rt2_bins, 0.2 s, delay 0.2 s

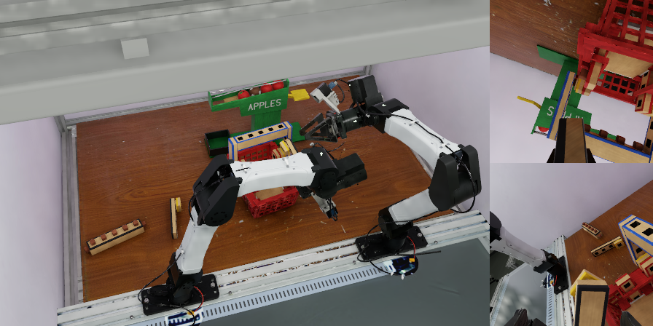R 212 -95 302, 3 98 -21, 80 -15 -58, 70. L 157 -82 208, 77 -10 -64, -15 93 -33, 15. Camera -598 311 1164, 65 -19 -74, -27 -96 1

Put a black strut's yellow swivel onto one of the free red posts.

0 128 128 128 127 128 129 55 128 130 131 127 125 128 255
